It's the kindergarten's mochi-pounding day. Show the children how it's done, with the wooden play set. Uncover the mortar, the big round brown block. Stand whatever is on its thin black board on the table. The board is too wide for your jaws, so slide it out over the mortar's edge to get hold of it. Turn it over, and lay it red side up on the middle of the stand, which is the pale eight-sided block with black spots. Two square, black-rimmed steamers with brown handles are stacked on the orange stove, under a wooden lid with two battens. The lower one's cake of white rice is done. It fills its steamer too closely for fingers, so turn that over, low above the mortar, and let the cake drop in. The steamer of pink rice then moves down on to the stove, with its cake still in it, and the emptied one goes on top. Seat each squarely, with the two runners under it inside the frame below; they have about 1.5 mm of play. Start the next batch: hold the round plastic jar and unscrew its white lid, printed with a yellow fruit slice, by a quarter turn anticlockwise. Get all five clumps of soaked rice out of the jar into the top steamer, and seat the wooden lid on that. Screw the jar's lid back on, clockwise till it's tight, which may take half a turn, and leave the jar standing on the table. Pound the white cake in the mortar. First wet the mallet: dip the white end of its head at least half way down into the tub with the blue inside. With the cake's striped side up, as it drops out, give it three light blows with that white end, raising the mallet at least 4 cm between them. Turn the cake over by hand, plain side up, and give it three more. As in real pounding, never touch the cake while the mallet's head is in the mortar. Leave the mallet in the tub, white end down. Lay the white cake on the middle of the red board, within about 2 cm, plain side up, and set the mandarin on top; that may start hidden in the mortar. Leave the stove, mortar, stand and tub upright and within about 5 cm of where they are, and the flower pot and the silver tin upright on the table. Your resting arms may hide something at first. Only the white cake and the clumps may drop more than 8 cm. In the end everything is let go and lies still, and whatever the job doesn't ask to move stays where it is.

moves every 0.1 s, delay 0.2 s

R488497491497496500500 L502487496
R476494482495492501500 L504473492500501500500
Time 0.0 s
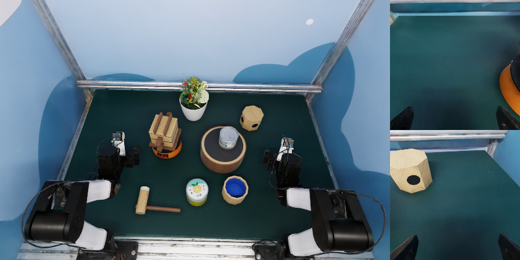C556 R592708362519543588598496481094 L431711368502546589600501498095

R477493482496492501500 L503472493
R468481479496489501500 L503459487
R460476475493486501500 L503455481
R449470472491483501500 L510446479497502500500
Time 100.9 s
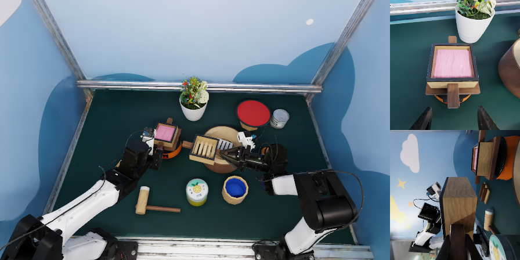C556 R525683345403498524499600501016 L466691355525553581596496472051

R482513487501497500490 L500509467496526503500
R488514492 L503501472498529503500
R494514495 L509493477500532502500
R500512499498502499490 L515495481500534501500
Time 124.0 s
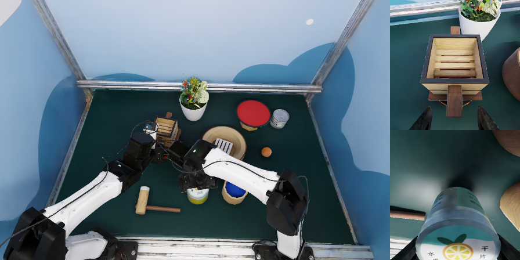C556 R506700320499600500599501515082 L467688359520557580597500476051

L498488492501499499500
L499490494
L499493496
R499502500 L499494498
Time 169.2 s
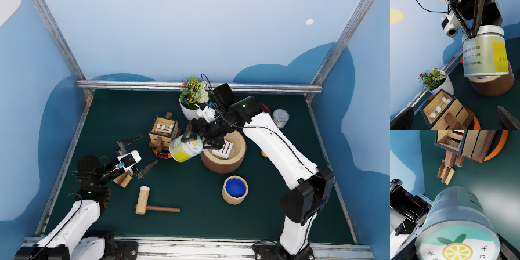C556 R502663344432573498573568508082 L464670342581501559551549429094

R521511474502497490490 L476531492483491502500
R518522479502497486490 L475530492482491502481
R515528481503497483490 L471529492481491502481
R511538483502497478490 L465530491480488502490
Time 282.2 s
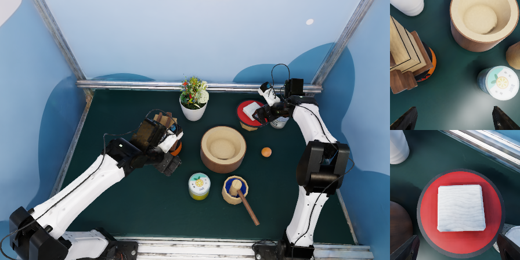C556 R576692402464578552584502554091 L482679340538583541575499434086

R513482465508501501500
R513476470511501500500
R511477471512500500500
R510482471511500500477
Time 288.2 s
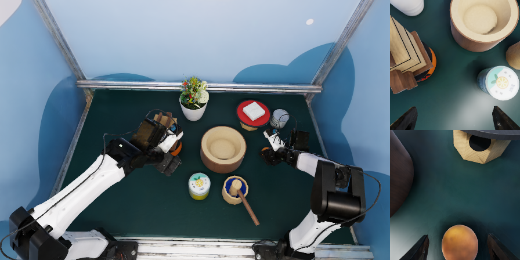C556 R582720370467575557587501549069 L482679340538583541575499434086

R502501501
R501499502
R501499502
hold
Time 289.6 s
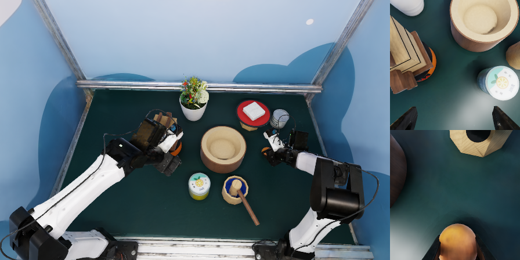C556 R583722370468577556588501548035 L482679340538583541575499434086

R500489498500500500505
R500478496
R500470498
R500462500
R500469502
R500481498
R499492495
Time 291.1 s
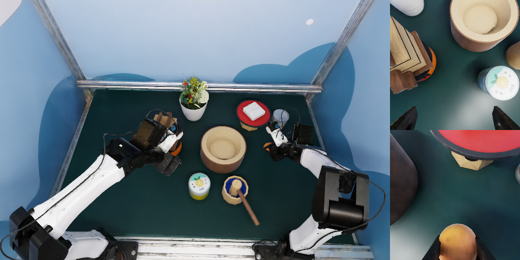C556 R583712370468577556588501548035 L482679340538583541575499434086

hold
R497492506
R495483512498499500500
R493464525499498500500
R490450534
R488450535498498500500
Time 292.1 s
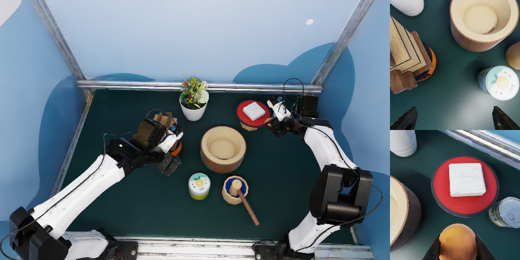C556 R580686386467573560585496552035 L482679340538583541575499434086

R486511535491498501500
R489517528492499500500
R489524528493499500500
R489526527495499500500
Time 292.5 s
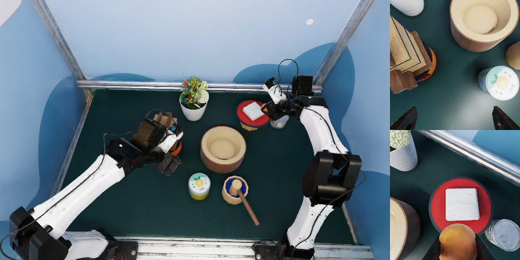C556 R576680399465574557584498554035 L482679340538583541575499434086

R490526529496499500500
R492528524497499500500
R494528519
R496526514
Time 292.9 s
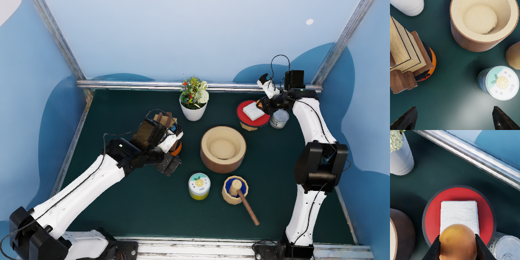C556 R573685408463576554583500556035 L482679340538583541575499434086

R496522514
R496518514501500500500
R497516513
R497516511
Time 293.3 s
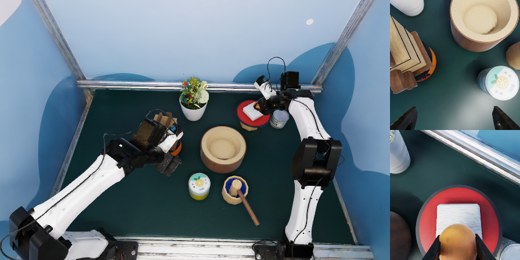C556 R572690410463577552583502556035 L482679340538583541575499434086

R497519509
R497524506
R497526504
R497523504
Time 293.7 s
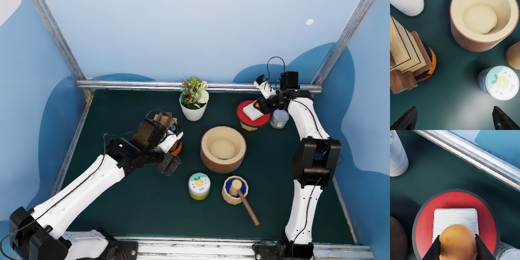C556 R572690412463576554583500556035 L482679340538583541575499434086

R497518505
R497516505
R497517505
R497517504
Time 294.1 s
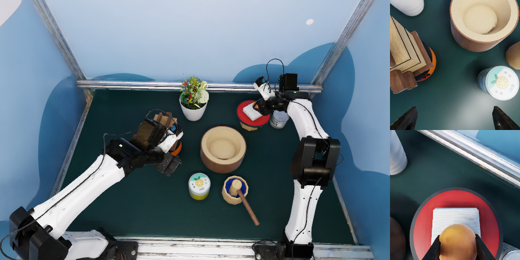C556 R572692412463576554583500556035 L482679340538583541575499434086

R498517503
R499513501
R501507501
hold
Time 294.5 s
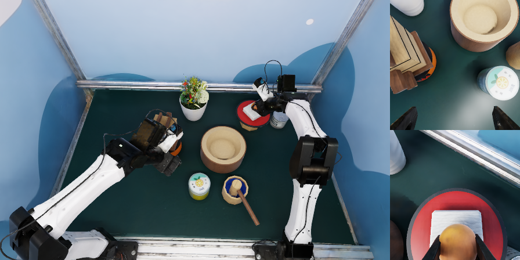C556 R571696413463576553582501557035 L482679340538583541575499434086

hold
hold
hold
R501501500499500500533
R501501500499500500533
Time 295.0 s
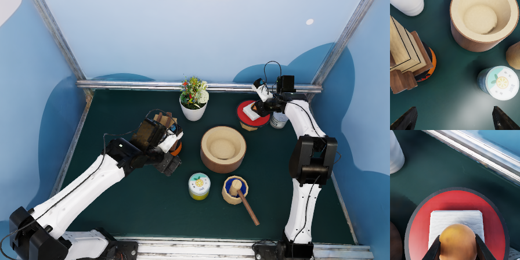C556 R571696413463576553583501556035 L482679340538583541575499434086

R501500500499500500520
R501496500
R500492500
R500493500
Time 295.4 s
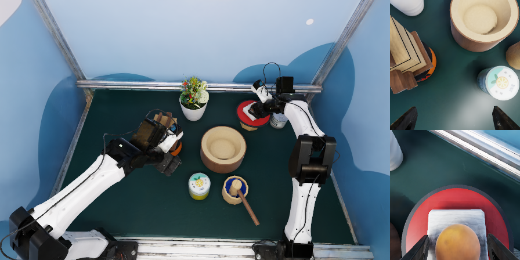C556 R571698413463577552583502556068 L482679340538583541575499434086

R505479496502500501500
R510465493502500502500
R511451487503500502500
R513438482504500502500
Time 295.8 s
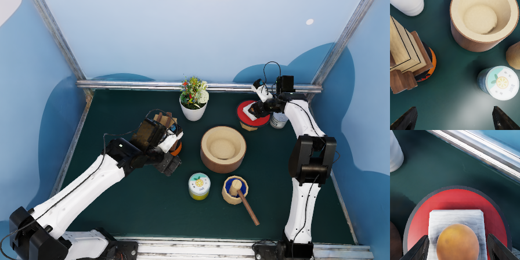C556 R571697413463577552583502556068 L482679340538583541575499434086

R510436476503499501500
R506435474503497500500
R502446476503496500526
R500460477501496500526
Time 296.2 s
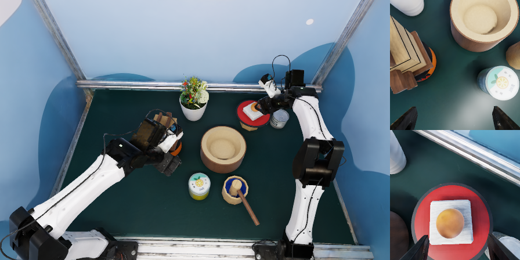C556 R577686409465577553584502554068 L482679340538583541575499434086

R499474482500497500513
R498481487
R498483491502498501500
R498483493503498501500
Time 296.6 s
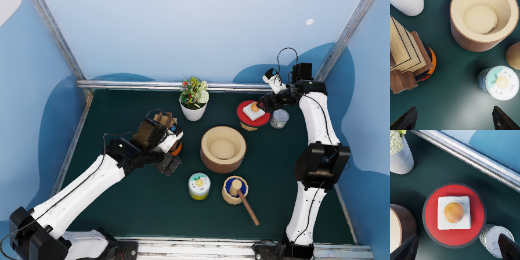C556 R577678405465578552584501555094 L482679340538583541575499434086

R498482494503498501500
R498482494503498501500
R498482495504498501500
R499484497504498501500
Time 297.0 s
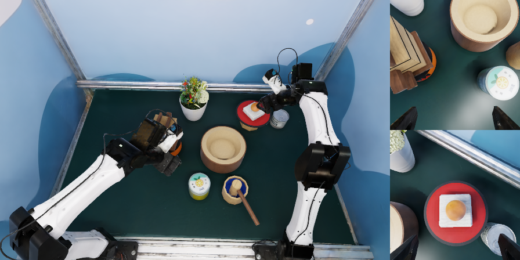C556 R577678404465579550583502555094 L482679340538583541575499434086

R499490499
hold
R499506502
R500506502
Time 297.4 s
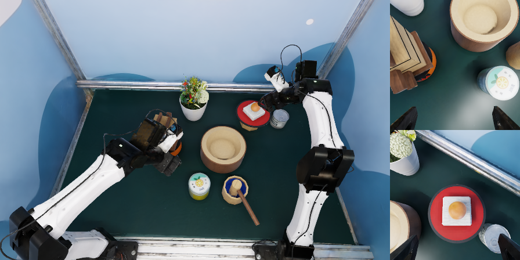C556 R577672403463576553582500557094 L482679340538583541575499434086

R500506502
R500506502
R500506502
R500506502
R500506502
R500506502
R500506502
R500506501
R500505501
R500504501
R500503500
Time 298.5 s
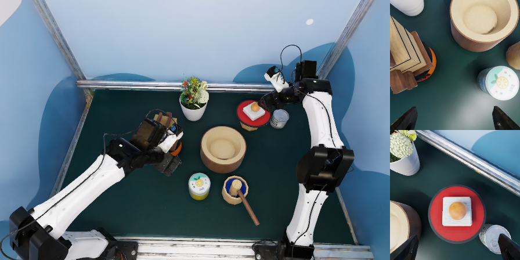C556 R577672403463576553582501557094 L482679340538583541575499434086

R500503500
hold
hold
hold
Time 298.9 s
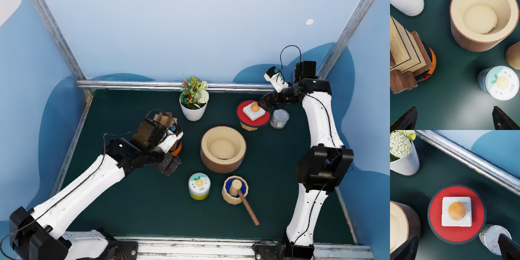C556 R577673403463576553582501557094 L482679340538583541575499434086

hold
hold
hold
hold
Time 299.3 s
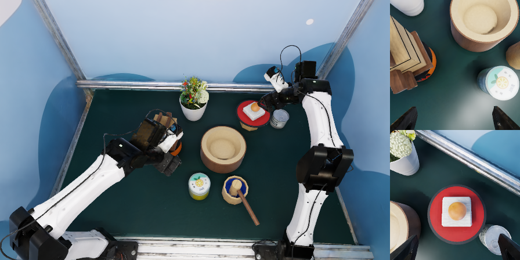C556 R577673404463576553582501557094 L482679340538583541575499434086

hold
hold
hold
hold
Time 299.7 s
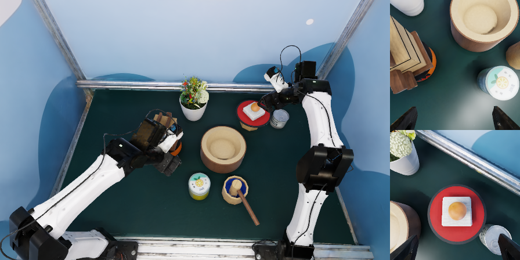C556 R577673403463576553582501557094 L482679340538583541575499434086

hold
hold
hold
hold
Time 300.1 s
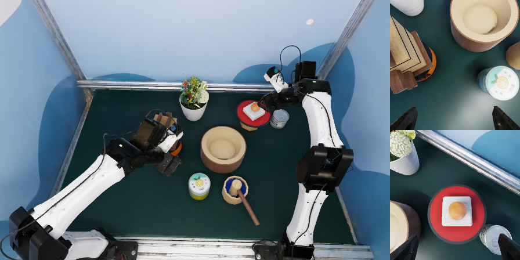C556 R577673403463576553582501557094 L482679340538583541575499434086

done
